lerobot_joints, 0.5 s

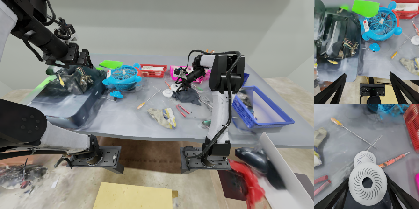R joints -2 133 109 -66 -42 -90, 449 -162 60, 2 68 -73, 100 -3 0, 76. L joints 13 78 100 -85 7 11, 276 307 307, 48 0 -88, 2 -100 1, 92. Camera -113 -16 542, 63 -1 -77, 1 -100 2
{"right_j1.pos": -1.9, "right_j2.pos": 133.4, "right_j3.pos": 108.7, "right_j4.pos": -66.4, "right_j5.pos": -42.2, "right_j6.pos": -90.5, "right_grip.pos": 83, "left_j1.pos": 13.2, "left_j2.pos": 77.6, "left_j3.pos": 99.9, "left_j4.pos": -84.6, "left_j5.pos": 6.7, "left_j6.pos": 10.8, "left_grip.pos": 100}

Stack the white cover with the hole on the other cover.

{"right_j1.pos": 4.7, "right_j2.pos": 132.5, "right_j3.pos": 100.1, "right_j4.pos": -53.3, "right_j5.pos": -41.7, "right_j6.pos": -81.2, "right_grip.pos": 38, "left_j1.pos": 13.2, "left_j2.pos": 77.6, "left_j3.pos": 99.9, "left_j4.pos": -84.6, "left_j5.pos": 6.7, "left_j6.pos": 10.8, "left_grip.pos": 100}
